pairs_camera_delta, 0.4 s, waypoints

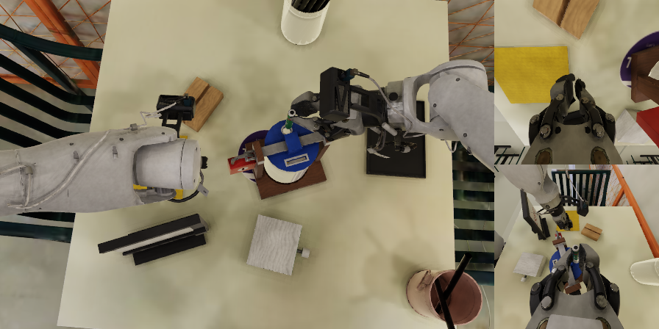R 80 -83 725, -91 3 42, 7 -97 22, 11. L -121 -9 900, 1 -3 100, 100 5 -1, 0. Camera 915, 0 -23 -97

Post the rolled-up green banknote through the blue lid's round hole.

R: position x=-1 y=+3 z=+14 rotation rx=-0.4 ry=+0.1 rz=+0.1 grip=-11 | L: position x=+0 y=+0 z=+0 rotation rx=+0.0 ry=-0.1 rz=+0.1
